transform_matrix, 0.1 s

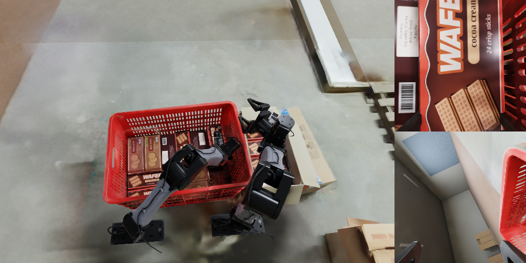R 409 -272 523, 87 47 -11, -28 30 -91, 91. L 358 -175 210, 49 -6 -87, 3 -100 9, 77. Camera -86 -44 1294, 47 -2 -88, -7 -100 -1
right matrix: 0.396 -0.280 0.874 0.409 -0.831 0.296 0.471 -0.272 -0.391 -0.913 -0.115 0.523; gripper: 0.091
left matrix: 0.871 0.030 0.490 0.358 0.070 -0.995 -0.064 -0.175 0.486 0.091 -0.869 0.210; gripper: 0.077

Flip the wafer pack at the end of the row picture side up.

right gripper: 0.092
left matrix: 0.873 0.031 0.487 0.355 0.070 -0.996 -0.062 -0.173 0.483 0.089 -0.871 0.210; gripper: 0.071
